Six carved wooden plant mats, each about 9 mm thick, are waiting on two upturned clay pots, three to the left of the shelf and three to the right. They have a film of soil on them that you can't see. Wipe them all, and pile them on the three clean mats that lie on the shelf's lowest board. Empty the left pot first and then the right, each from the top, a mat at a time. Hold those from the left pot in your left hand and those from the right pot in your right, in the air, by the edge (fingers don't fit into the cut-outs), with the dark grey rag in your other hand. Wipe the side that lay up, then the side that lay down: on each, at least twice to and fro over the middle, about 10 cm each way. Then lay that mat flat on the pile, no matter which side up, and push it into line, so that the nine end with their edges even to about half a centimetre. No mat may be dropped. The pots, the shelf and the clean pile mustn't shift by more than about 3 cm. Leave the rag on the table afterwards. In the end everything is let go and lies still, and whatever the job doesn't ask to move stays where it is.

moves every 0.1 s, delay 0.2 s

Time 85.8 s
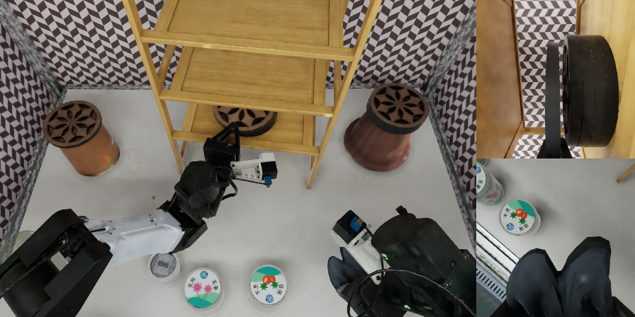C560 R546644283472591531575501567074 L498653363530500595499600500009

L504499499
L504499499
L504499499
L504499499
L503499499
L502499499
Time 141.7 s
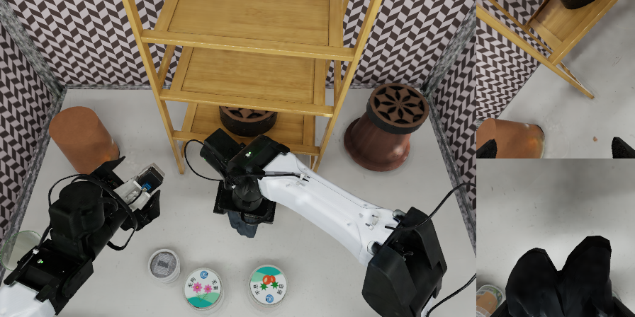C560 R500681325493600507598508479074 L447655335522546586567557452094

R495543503496505497490 L483501496489495489500
R499538498496503497490 L487503495489496490500
R503534495495502496490 L491504494491497492500
R503531495495502496490 L492504495492497492500
R503527495495502496490 L493502495493497493500
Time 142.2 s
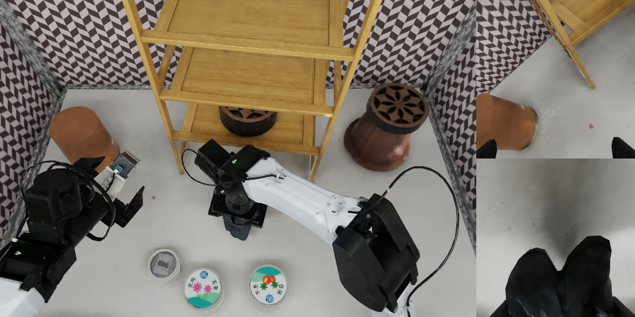C560 R498694327495600505597506475074 L440655335520554582578542453094

R504524495496502496490 L492500496494497494500
R504521495496501496490 L494499497495498495500
R505519494496501496490 L495499497496499496500
R506518493496501496490 L499499497497500498500
R507519492495501496490 L501498496
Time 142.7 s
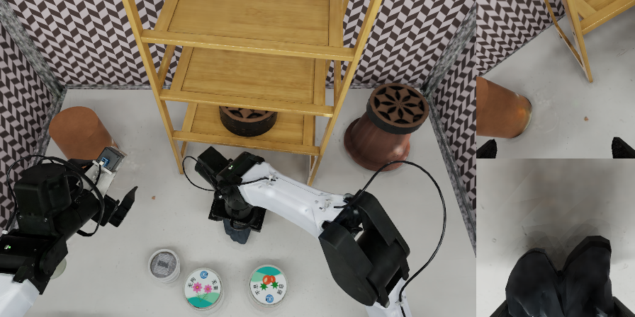C560 R498700327496600504597505475074 L436656335520558579582534455094

R508519492495501495490 L502497497
R507518492495501496490 L502497497
R507514492495501496490 L502497497
R507511493496501496490 L501497498
R506510494496501496490 L501496498
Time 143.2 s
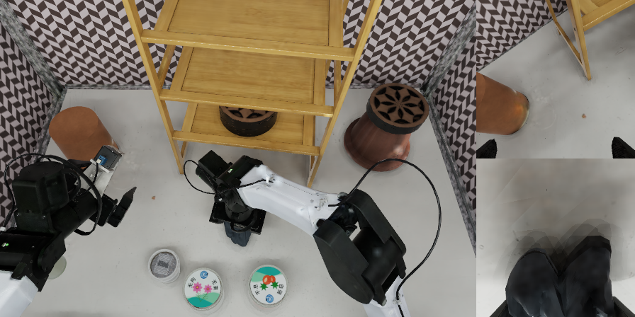C560 R498703326497600503597504475074 L436656335520559578583532454094

R506510494496501496490 L501496499
R506510494496501496490 L501497499
R506508494496501497490
R505503495497501498490
R503500496
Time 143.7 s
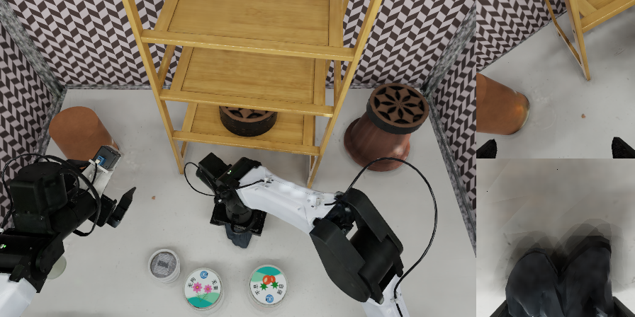C560 R499705325498600501597502474074 L436655334520559578583532454094

R502500497
R501500498
hold
hold
hold
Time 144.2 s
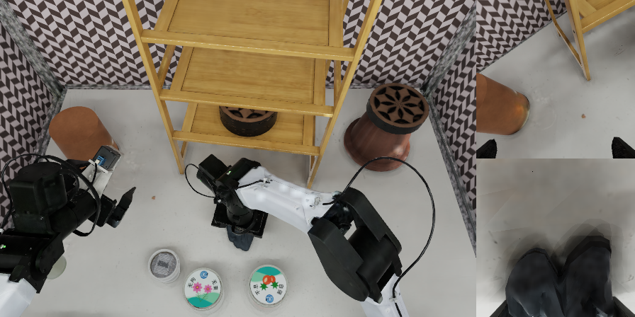C560 R500705324500600499597500474074 L436655334520559578583532454094

hold
R500500500501500500522
R500500500501500500522
R500500501501500500520
hold
hold
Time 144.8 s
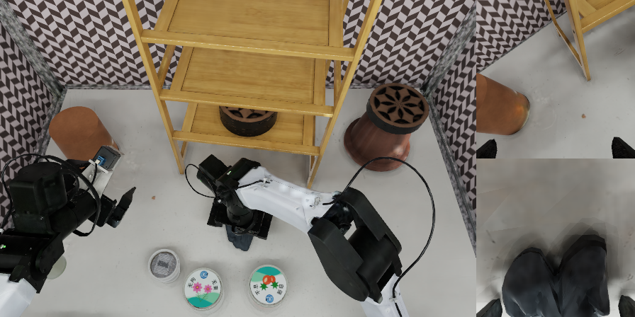C560 R500706324500600499596500474094 L436655334520559578583533454094

hold
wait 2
R499485501501501500500 L508508494493500498500
R500470501501503500500 L515514487486500497500
R501456500501504501500 L523515485482499496500
R502445499503505502500 L524511487482497495500
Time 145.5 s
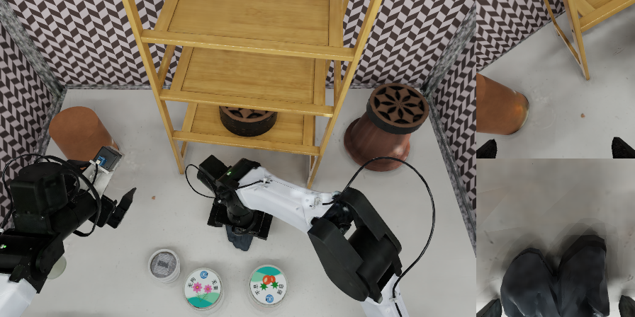C560 R500705324500600498596499473094 L438657333522562576582530451094

R504438496503505503500 L523507489483495495500
R505449496503504502500 L513505492487494496500
R508452493504504504500 L513506492486493497500
R512454489505504505500 L516506492486493497500
R516449486506505506500 L523506491484493497500
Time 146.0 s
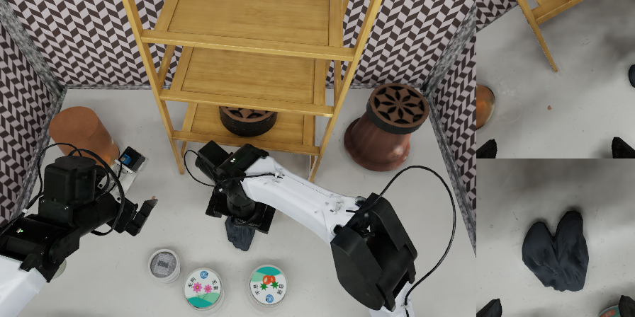C560 R500689324497600501595503468094 L448659329526573563583517447094

R512457488505504505500 L516504493488493498500
R517461490506507506500 L516506493486492499500
R523466491507509507500 L520507492484491499500
R526468491507510508500 L523508492484492499500
R527465499511514511500 L528510491482491500500
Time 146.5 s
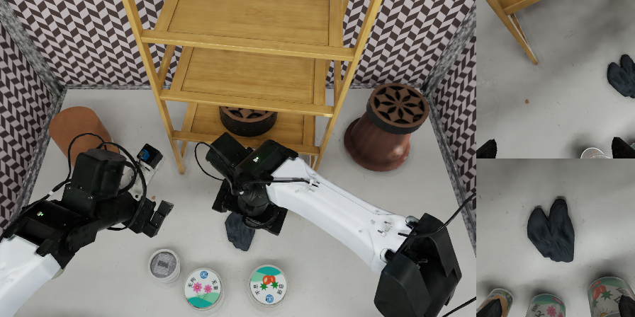C560 R506676319491599507592511462094 L458661326527582551585506447094

R529467505513517513500 L529513490479489502500
R522477506511514510500 L523511492483490502500
R522480509511515510500 L523513492482489504500
R523482512512516510500 L523515490481488506500
R520485510510514508500 L521512493484490506500
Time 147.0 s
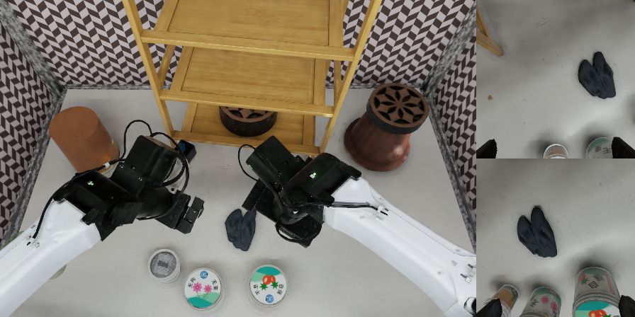C560 R518667317483597520582525448094 L471664324525590535587495452094

R523482512512516509500 L523516492483490508500
R523482514514516510500 L523518491482488510500
R522486511512514508500 L521515493484490509500
R522484514512515508500 L523519495485490509500
R520484516513514508500 L521520496487490509500
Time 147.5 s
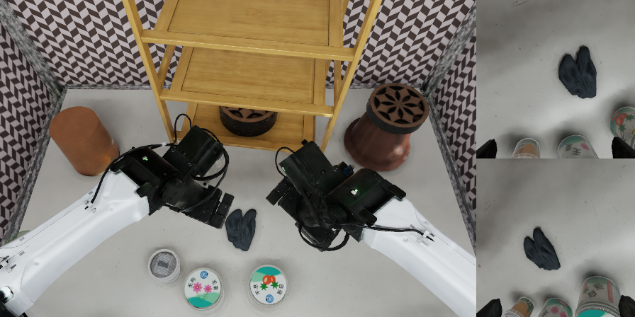C560 R529665318481593532568536436094 L486669324517597519591492460094

R523487515512515507500 L527520500488490508500
R526486515513515507500 L526529498489491508500
R525485517514515507500 L521535498489491509500
R526485517514515507500 L518540498490492509500
R531485521516517507500 L507543495490494510500
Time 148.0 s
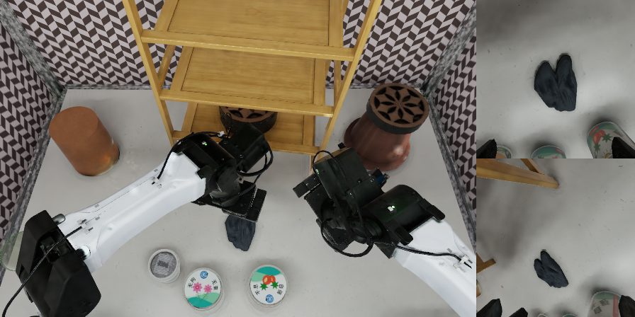C560 R539663321482588545552547429094 L498677326510599509595493468094

R535485524517518508500 L497544490490496510500
R528486522515515506500 L491534490492497509500
R527485524515514506500 L491523491494497507500
R529485527516514506500 L492516493496498505500
R529487526516513506500 L493513493496498505500
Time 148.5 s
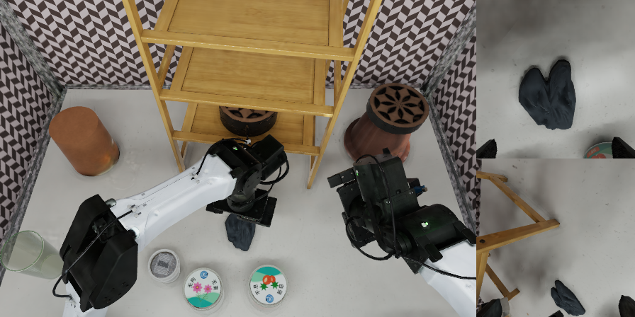C560 R554662327490580559531559426094 L501688326503600502596497472094

R531486529516512505500 L492512493496498505500
R529485532517511505500 L493511493496498505500
R530485535518511506500 L493511493496498505500
R519487527514506504500 L493510493496499505500
R517489529514505504500 L493508493497499504500
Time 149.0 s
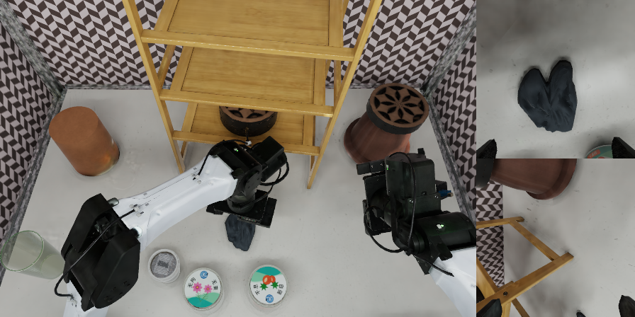C560 R568663335499573569514568428094 L501689326503600502596498473094

R520489532514505504500 L494504494498500503500
R528492536515507504500 L496501496
R521490530513505503500 L499498499
R519488532514504503500
R520486534514505503500 L500498501
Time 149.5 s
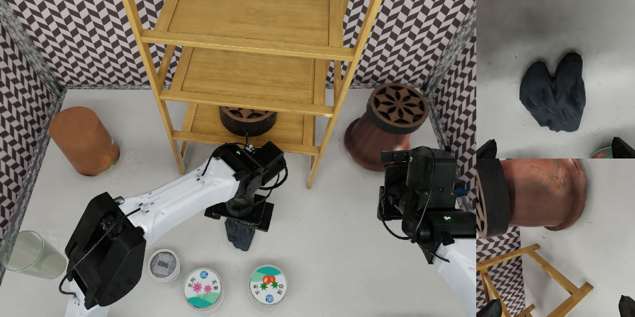C560 R580666343506567574503574433094 L500692324499600498597500474094

R522488536513505503500 L500498502
R521488533513505503500 L500498502
R511482526512502502500 L500498502
R506478526511501502500 L500498502
R503479526510500501500 L501498502
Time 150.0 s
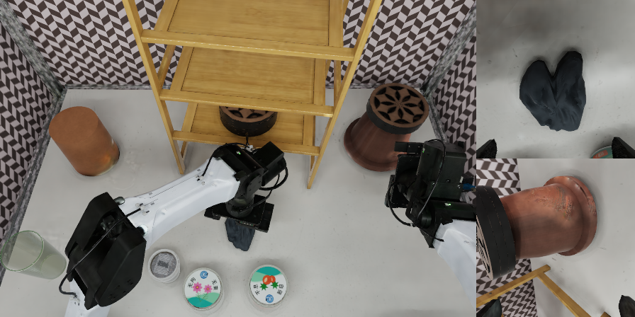C560 R588669351510563577495577437094 L499692324499600498597500474094

R504480527508500501500 L501498501
R505481525508500501500 L501498501
R504480523508500501500 L501498501
R504481521508500501500 L501498501
R502481520507500501500 L501498501
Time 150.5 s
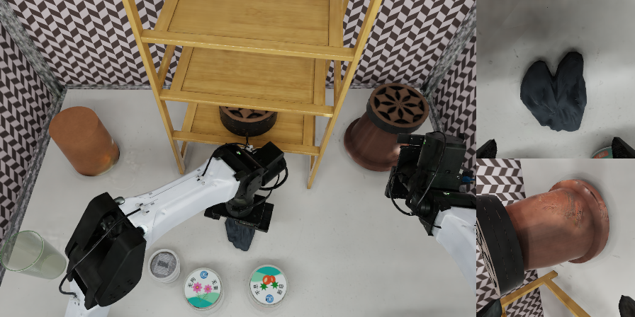C560 R589669356511563577492578438094 L499692324499600499597501474094

R502481520507499500500
R502481520507499500500
R501482517507499500500
R501482514507499500500
R500481513507499500500
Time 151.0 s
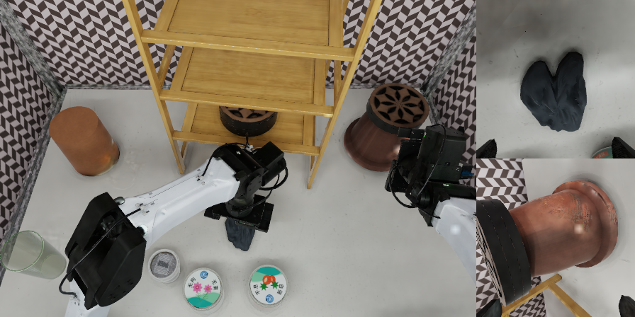C560 R590669359511563577491578437094 L499692324499600499597501474094

R500481512507499500500
R500481512507499500500
R500482512507499499500
R500484511506499499500
R500489507504499500500
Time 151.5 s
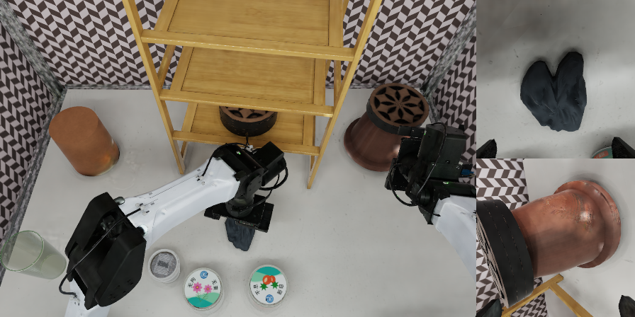C560 R590667361511561578491579439094 L499692324499600499597501474094

R500495504
hold
hold
hold
hold
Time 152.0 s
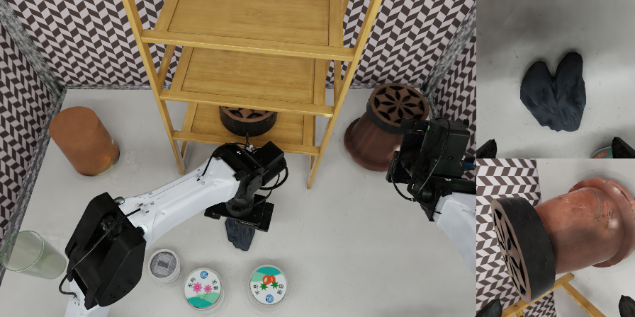C560 R590665363510558580491581442094 L500692324499600499597501474094

hold
R502502509
R504504519
R505506527499500499500
R505507529
R504505527499500499500
R504503524
